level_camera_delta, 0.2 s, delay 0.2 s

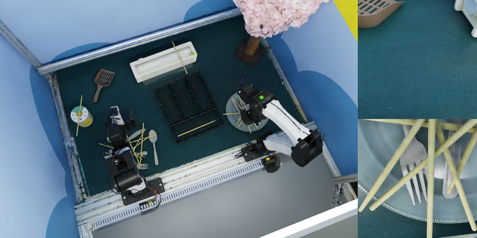R 327 1256 386, 3 100 -3, 97 -2 22, 15. L -284 1292 434, -11 39 91, 98 -9 16, 93. Camera 1364, 0 95 30, 100 0 0

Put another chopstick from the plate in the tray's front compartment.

R515546492499498502501 L500500500
